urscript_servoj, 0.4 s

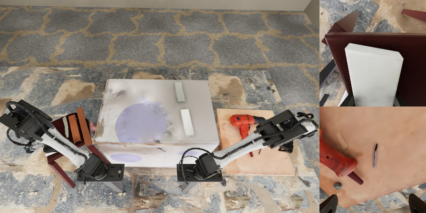R joints -71 143 110 -60 -3 -39, 160 -658 103, 3 7 -100, -53 -85 -7, 93. L joints 62 122 61 -29 0 -53, 155 525 61, 0 0 -100, 90 43 0, 45. Camera -186 -30 1007, 55 -1 -84, 0 -100 2
servoj([-1.2364, 2.4968, 1.9246, -1.0541, -0.0527, -0.6772]) # right
rq_move(3) # right
servoj([1.0870, 2.1371, 1.0707, -0.5018, -0.0016, -0.9298]) # left
rq_move(134) # left

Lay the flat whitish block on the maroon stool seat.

rq_move(1) # right
servoj([1.0900, 2.1362, 1.0467, -0.4923, 0.0044, -0.9081]) # left
rq_move(82) # left
